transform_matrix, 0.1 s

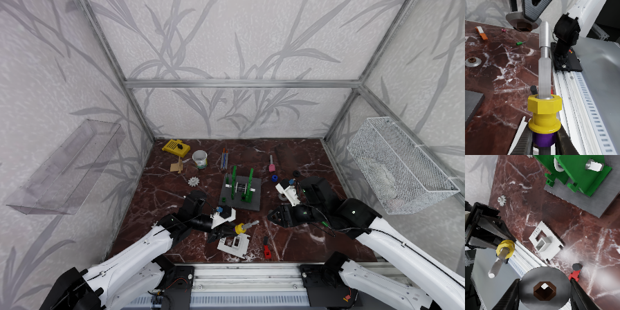R 158 -92 209, 17 67 -72, 34 -72 -60, 50. L 126 50 156, -12 -92 -38, -98 5 20, 22. Camera -51 61 800, 64 -1 -77, -1 -100 0
right matrix: 0.925 0.343 0.166 0.158 0.147 -0.723 0.675 -0.092 0.351 -0.600 -0.719 0.209; gripper: 0.050
left matrix: 0.166 -0.978 -0.125 0.126 -0.392 0.051 -0.918 0.050 0.905 0.201 -0.375 0.156; gripper: 0.022

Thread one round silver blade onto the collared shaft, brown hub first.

right matrix: 0.799 0.590 0.116 0.145 0.266 -0.520 0.812 -0.070 0.540 -0.617 -0.572 0.250; gripper: 0.039
left gripper: 0.011
